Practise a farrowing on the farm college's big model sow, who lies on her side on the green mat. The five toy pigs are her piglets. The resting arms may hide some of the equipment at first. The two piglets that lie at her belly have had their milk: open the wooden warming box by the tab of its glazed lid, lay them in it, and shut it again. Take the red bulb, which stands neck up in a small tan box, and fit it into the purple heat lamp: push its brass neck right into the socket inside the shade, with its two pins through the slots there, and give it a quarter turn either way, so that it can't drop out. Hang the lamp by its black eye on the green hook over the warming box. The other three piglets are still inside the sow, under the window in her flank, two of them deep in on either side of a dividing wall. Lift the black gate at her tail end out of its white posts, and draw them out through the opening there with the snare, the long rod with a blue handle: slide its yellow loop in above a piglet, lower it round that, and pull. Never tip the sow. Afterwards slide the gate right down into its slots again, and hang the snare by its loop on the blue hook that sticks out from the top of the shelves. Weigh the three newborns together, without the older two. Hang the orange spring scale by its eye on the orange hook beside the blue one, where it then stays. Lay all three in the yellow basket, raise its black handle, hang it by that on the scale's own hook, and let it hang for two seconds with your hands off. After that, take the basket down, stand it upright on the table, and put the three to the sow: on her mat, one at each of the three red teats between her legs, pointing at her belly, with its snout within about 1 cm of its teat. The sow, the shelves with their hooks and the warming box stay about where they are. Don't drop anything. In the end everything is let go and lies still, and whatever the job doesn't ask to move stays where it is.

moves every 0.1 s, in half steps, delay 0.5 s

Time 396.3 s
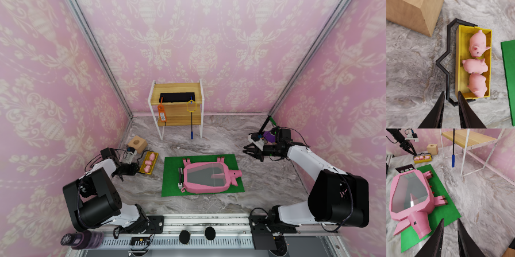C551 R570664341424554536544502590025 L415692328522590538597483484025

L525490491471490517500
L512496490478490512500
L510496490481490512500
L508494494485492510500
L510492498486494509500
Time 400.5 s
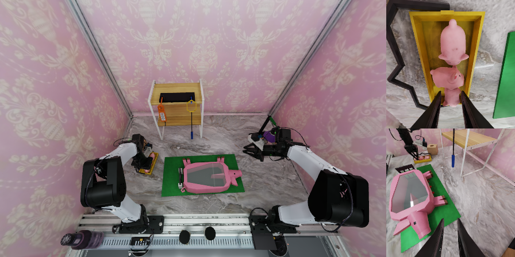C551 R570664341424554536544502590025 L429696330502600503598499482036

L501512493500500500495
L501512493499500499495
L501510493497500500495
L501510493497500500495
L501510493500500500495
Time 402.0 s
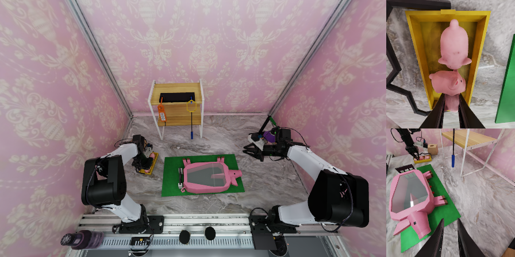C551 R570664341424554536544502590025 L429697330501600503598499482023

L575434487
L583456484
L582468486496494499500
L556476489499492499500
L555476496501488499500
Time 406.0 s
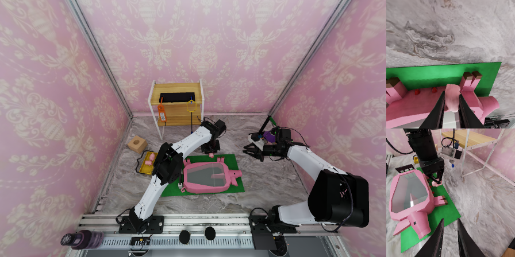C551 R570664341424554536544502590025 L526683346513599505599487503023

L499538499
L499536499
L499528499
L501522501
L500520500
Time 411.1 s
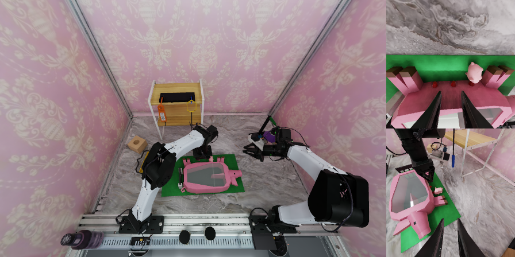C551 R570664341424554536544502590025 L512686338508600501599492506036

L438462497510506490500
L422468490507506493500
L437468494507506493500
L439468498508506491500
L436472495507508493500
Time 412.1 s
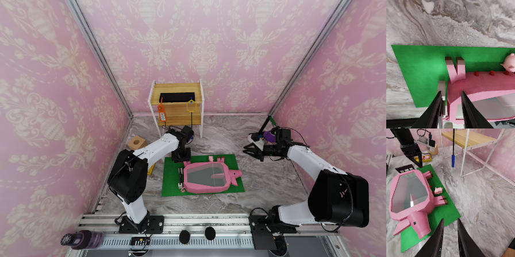C551 R570664341424554536544502590025 L484682333509600502599491507036

L436480498507506493500
L438480505508510494500
L435484508508510494500
L423488510505510494500
L442484509507508495500
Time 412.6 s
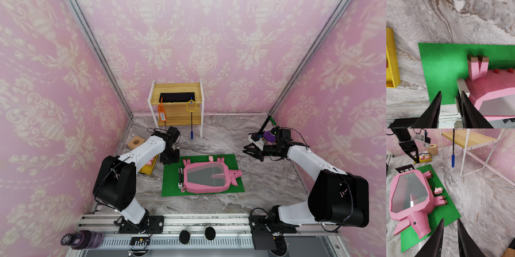C551 R570664341424554536544502590025 L469682331510600502599490507036

L447484516507512495500
L444488522507514495500
L443490526507512495500
L439492539506514500500
L451492547506520503500
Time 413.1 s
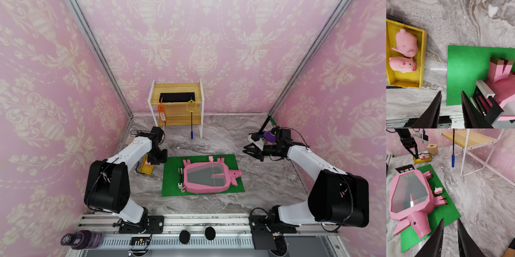C551 R570664341424554536544502590025 L453683332510599502599490509036

L466488542506520503500
L470490538506522505500
L473490538506524508500
L476488535505520507500
L477488533503518508500
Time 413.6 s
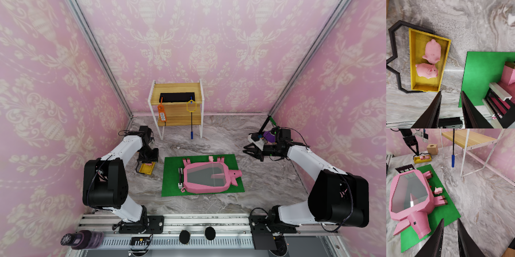C551 R570664341424554536544502590025 L442684335510599502599489506036

L480488530503516508500
L481488529503516508500
L485488519503512506500
L487486517503512506500
L487486520503512506500
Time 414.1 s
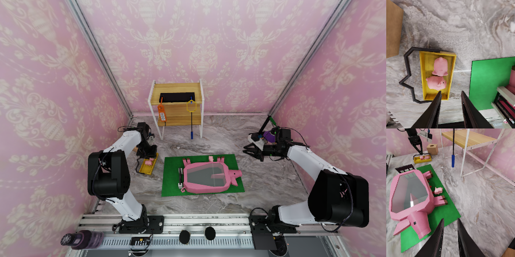C551 R570664341424554536544502590025 L438685342508600503600492495036

L487486523503512506500
L487488523502512507505
L488488519500512506505
L489486515502510504500
L493486510501506501500
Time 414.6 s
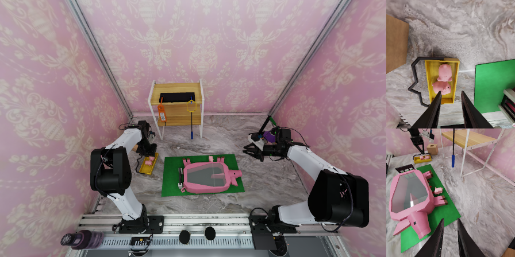C551 R570664341424554536544502590025 L436686345505600503599496488036

L495486506
L495486506
L495486506
L495486506
L495486506
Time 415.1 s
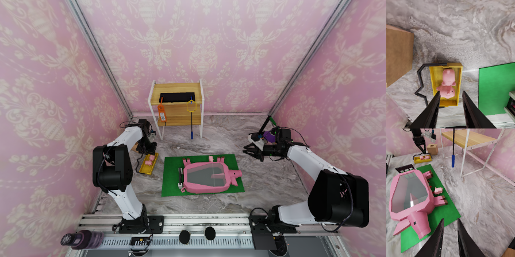C551 R570664341424554536544502590025 L434686348502600503599499484040

L495488506
L496492504
L497496500
hold
hold
hold
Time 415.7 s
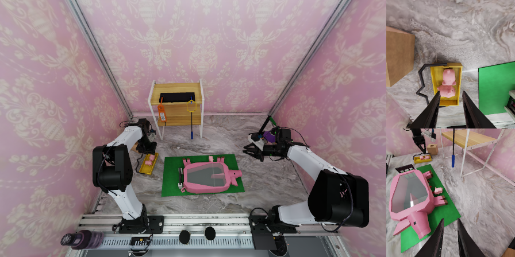C551 R570664341424554536544502590025 L434685348502600503598499482040

hold
L499512501
L497524503
L496536504
L496548504
L496548502
L499544501
L500538503
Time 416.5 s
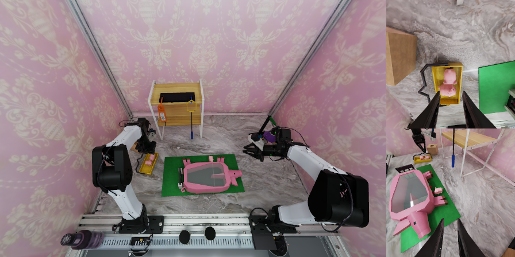C551 R570664341424554536544502590025 L434684348502600503598499482040

L500538503
L500538503
L501538501
L501532501
L500530500
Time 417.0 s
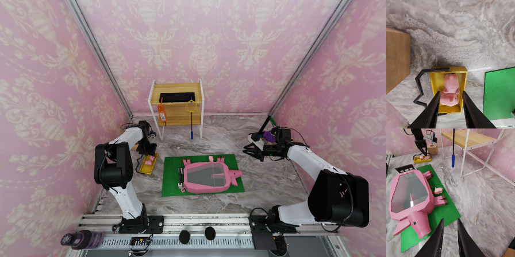C551 R570664341424554536544502590025 L433691349502600502598499482040

L501522499
L501518496
L501514496500502500495
L501512496500502500495
L503512494499500501495
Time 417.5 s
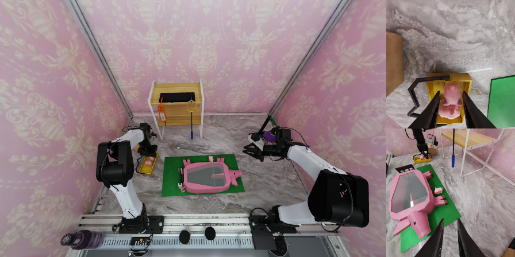C551 R570664341424554536544502590025 L433696349502600503598499482040

L501512493499500501495
L501512493499500501495
L501512493500500500495
L501512493500500500495
L503512494499500501495
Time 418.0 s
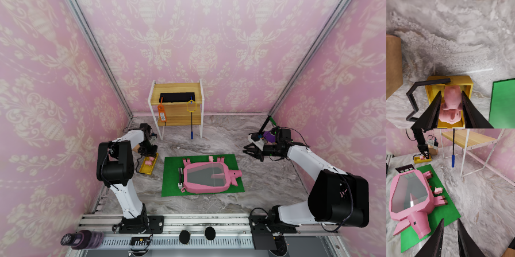C551 R570664341424554536544502590025 L433697350502600503598499482036

L503510494500500500495
L503510494500500500495
L503510494500500500495
L503510494500500500495
L503510494500500500495
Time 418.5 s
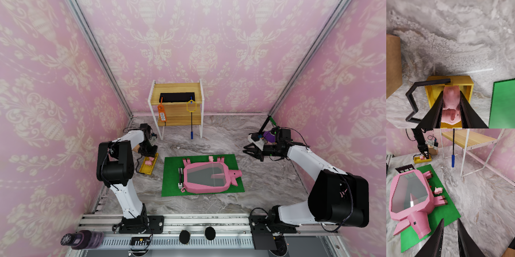C551 R570664341424554536544502590025 L433697350502600503598499482028

L501508496500500500495
L501506496499500501495
L503506494497500500495
L501492496497500500509
L501476496
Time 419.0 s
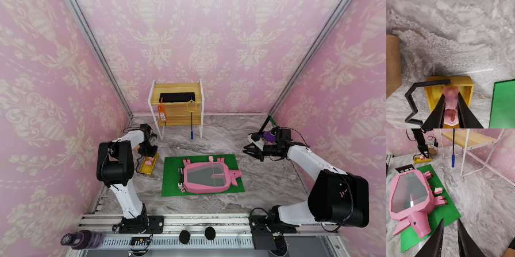C551 R570664341424554536544502590025 L433697350502600504598499482020

L503446491
L505418488
L521400460
L536392432
L555408423
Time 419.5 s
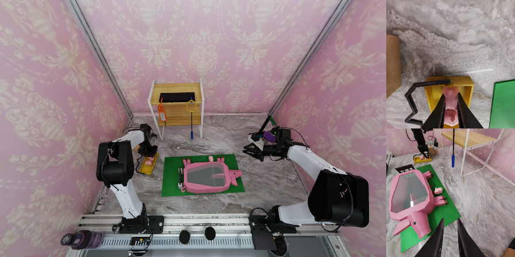C551 R570664341424554536544502590025 L433697350502600504598499482020

L571434424
L575458436
L553476454497492500500
L555474464497490500500
L564470472500488500500
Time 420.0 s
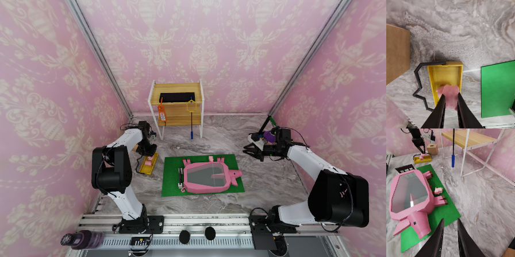C551 R570664341424554536544502590025 L435686345501600504598499480020

L577468473501488499500
L566468479504488498500
L565466492506482497500
L569466502505478494500
L582468508504476493500
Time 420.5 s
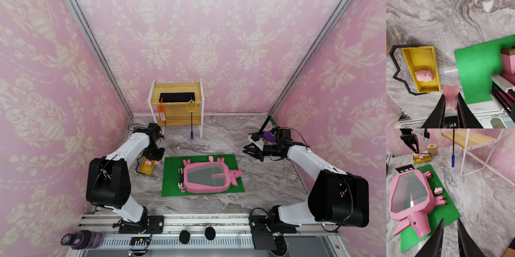C551 R570664341424554536544502590025 L449680335501600502598499478020

L571474509504480493500
L571486509498478493500
L575490510498474493500
L588488516498474490500
L575488513500478492500
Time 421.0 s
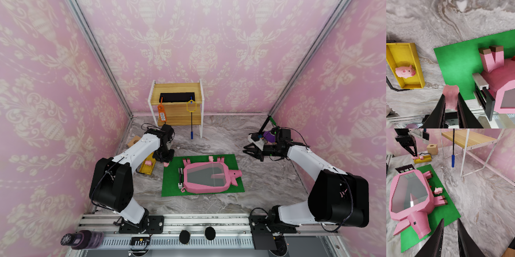C551 R570664341424554536544502590025 L463678332502600503598499482020

L574490514500480492500
L577494517498480493500
L587496524500480492500
L594500522498484493500
L591502522497486494500
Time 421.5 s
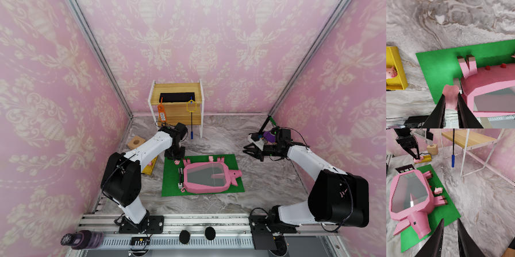C551 R570664341424554536544502590025 L478677334504600504600497491020

L577500523498488496500
L576504521498490496500
L574506520497492497500
L557502515497492497500
L554506512497494500500
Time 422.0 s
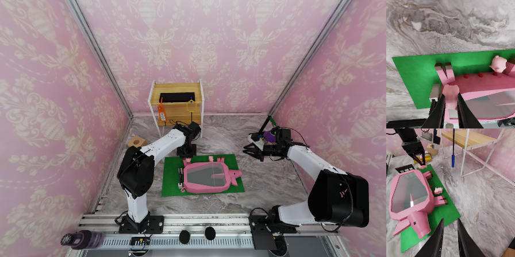C551 R570664341424554536544502590025 L494679339506600505600494498020

L546504507496494502500
L543500510
L534510504
L523516499
L515514498
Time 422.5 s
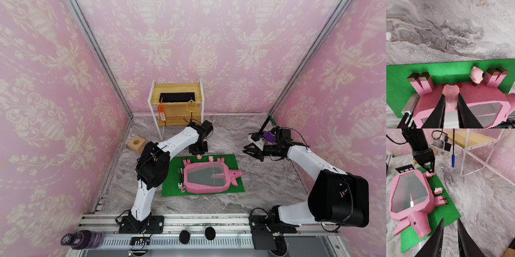C551 R570664341424554536544502590025 L509681344508599506600492501020

L511514500
L510512501
L510512501
L508518500
L506524497
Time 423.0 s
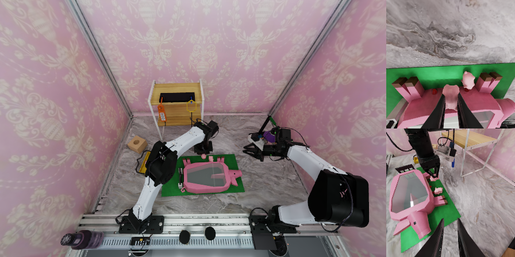C551 R570664341424554536544502590025 L515685346508600505600492502020

L506526497
L506522497
L506516497
L506510497
L506506497
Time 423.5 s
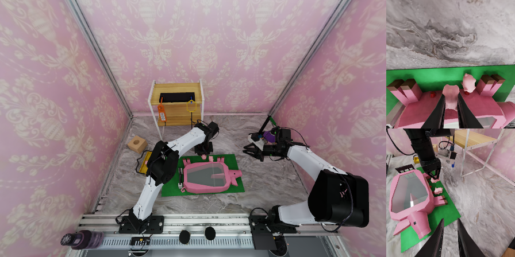C551 R570664341424554536544502590025 L515687346508600505600492503020

L504506496
L504506496
L504506496
L504506496
L504506496
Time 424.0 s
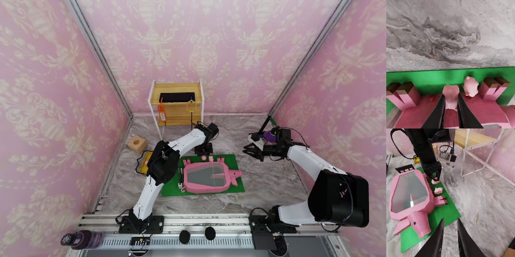C551 R570664341424554536544502590025 L516689346508600505600492503020

L504506496
L504506496
L504504496
L503502497
hold
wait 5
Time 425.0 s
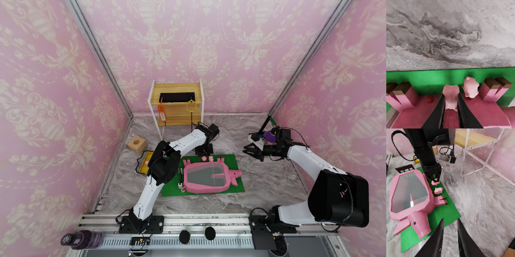C551 R570664341424554536544502590025 L516690346507600504600493503020

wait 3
L500506500
L500516500
L497524497
L496530496
L496528496
L499524499
L500522497
L500522494
L500518492
L500516489
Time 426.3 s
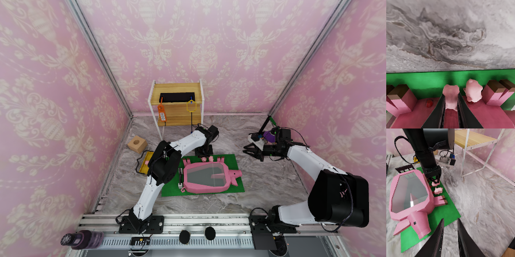C551 R570664341424554536544502590025 L516693345507600504600493504020

L498510490
L498506493
L497504494
L497502494
L497502494500500500517
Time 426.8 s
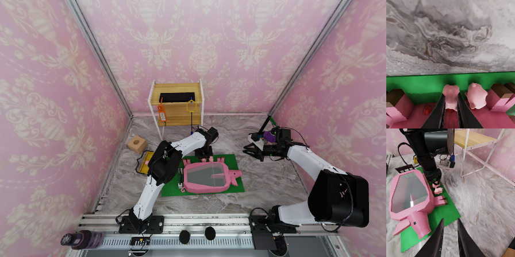C551 R570664341424554536544502590025 L516696345508600504600492504020

L497502494500500500517
L497502494499500501510
L497498494
L498498496
L500498497
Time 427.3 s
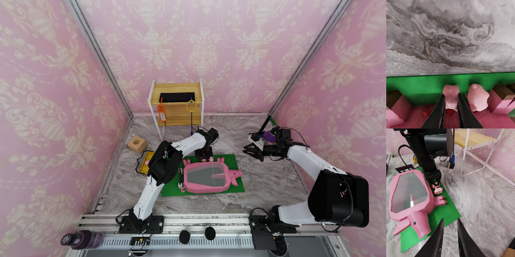C551 R570664341424554536544502590025 L516697344508600504600492504023

L500482497
L500468500
L499442501
L497422503
L474416492500492500500
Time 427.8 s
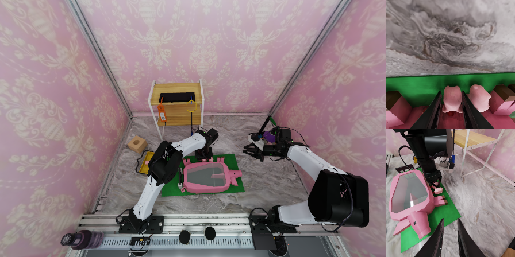C551 R570664341424554536544502590025 L516697344507600504600492504036

L451420482499482501500
L425432469497472503500
L407438468499464501500
L406450472500462503500
L407460477501460501500
L410466479503460503500
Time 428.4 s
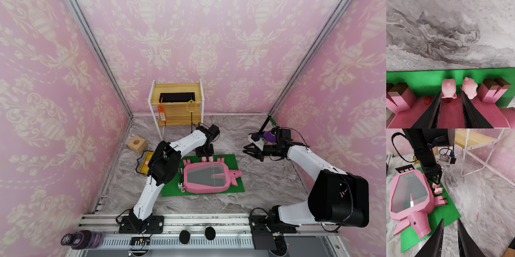C551 R570664341424554536544502590025 L516690345508600504600492505036

L417472481504462501500
L416470488506460500500
L413472491506458500500
L420476492506462500500
L416480493504462501500
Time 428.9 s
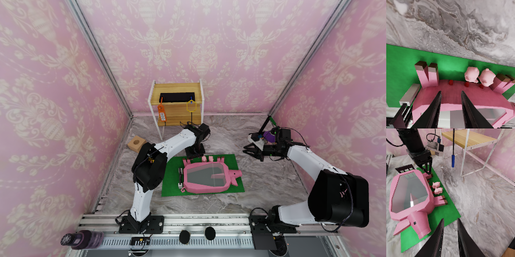C551 R570664341424554536544502590025 L501683339504600502597495525036

L415484495504460501500
L423484494504464501500
L418486495506462503500
L415486495506460503500
L423488494506464503500
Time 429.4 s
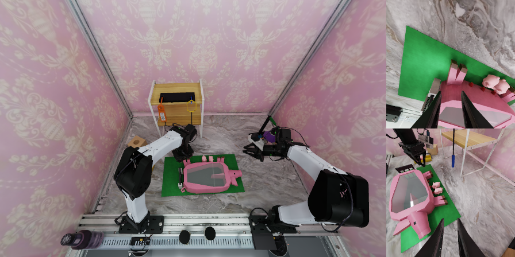C551 R570664341424554536544502590025 L485681335502600502587497549036

L418488497504464504500
L416492499503462503500
L426492497503468503500
L421494500503466503500
L419496502504464504500
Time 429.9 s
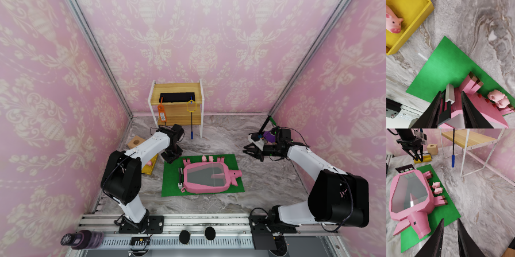C551 R570664341424554536544502590025 L469681334500600502573499569036

L438494500504472504500
L436496501504472504506
L436496504503472503506
L432498505503470503506
L431500504502470504500
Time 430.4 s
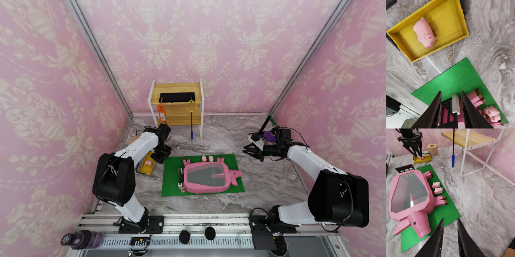C551 R570664341424554536544502590025 L455682335498600501555500583036

L453502500502480504500
L462504500499484504500
L465504500499484504500
L463506499497484503500
L473502500499488504500
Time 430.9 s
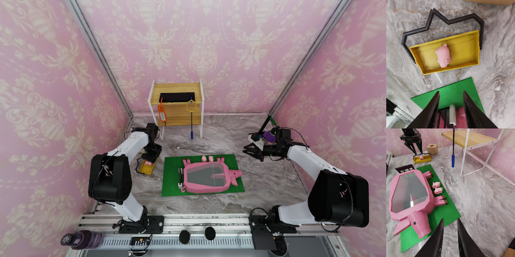C551 R570664341424554536544502590025 L442683337497600501537500593043

L477500501500490503500
L479500502500492503500
L473500502500490503500
L476500502500492503500
L477498504500492503500
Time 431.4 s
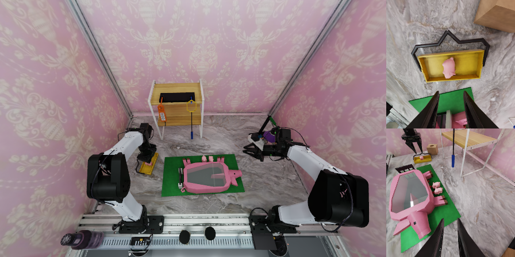C551 R570664341424554536544502590025 L436684337496600500527501596044

L477498504500492503500
L480498504500494503500
L485496502
L489494503
L490494502
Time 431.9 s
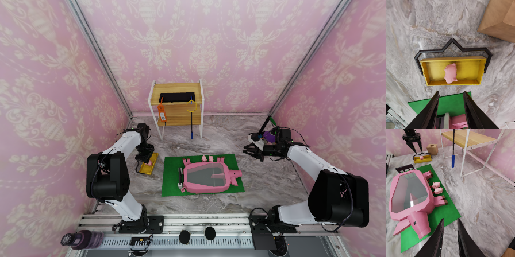C551 R570664341424554536544502590025 L433685337496600500522501598044

L490494502
L490494502
L490494502
L490494502
L490496502
L490496502
L492496500
L493496499
L493496499
L493496499
L493496499
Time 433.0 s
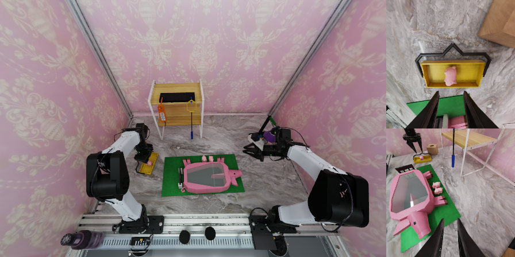C551 R570664341424554536544502590025 L431685338496600500520501598044

L493496499
L496496499
L497498497
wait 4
L498512496
L497524497
